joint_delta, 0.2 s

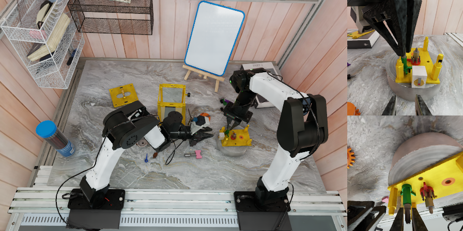R joints 13 105 80 -76 -12 44, 274 -206 99, -24 16 -96, -53 -85 0, 8. L joints -47 127 49 66 36 7, 261 -127 68, 10 -98 -16, -100 -10 -1, 23. Camera -151 41 839, 54 -2 -84, 1 -100 2

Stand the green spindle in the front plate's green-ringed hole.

R500500508493500500510 L500500500500500500501
